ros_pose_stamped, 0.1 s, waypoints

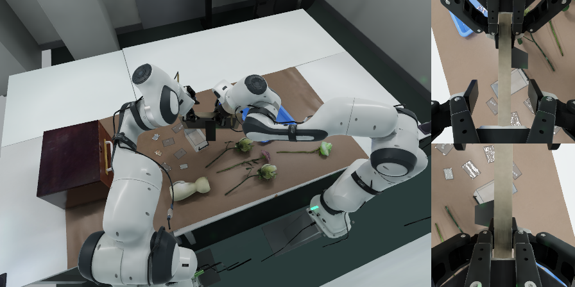R 468 33 337, 43 25 -87, 88 -32 34, 21. L 476 109 396, 16 -46 -87, -88 32 -34, 63. Camera -121 250 1150, 48 -18 -86, -35 -94 0
right_pose: {position: {x: 0.4683, y: 0.0331, z: 0.3369}, orientation: {x: 0.773, y: 0.581, z: 0.253, w: 0.032}}
right_gripper: {position: 0.0207}
left_pose: {position: {x: 0.4761, y: 0.1087, z: 0.3960}, orientation: {x: 0.527, y: -0.811, z: 0.247, w: 0.059}}
left_gripper: {position: 0.0629}

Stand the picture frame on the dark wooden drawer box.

right_pose: {position: {x: 0.4687, y: 0.0344, z: 0.3350}, orientation: {x: 0.777, y: 0.578, z: 0.248, w: 0.031}}
right_gripper: {position: 0.0000}
left_pose: {position: {x: 0.4749, y: 0.1083, z: 0.3946}, orientation: {x: 0.530, y: -0.809, z: 0.246, w: 0.059}}
left_gripper: {position: 0.0630}
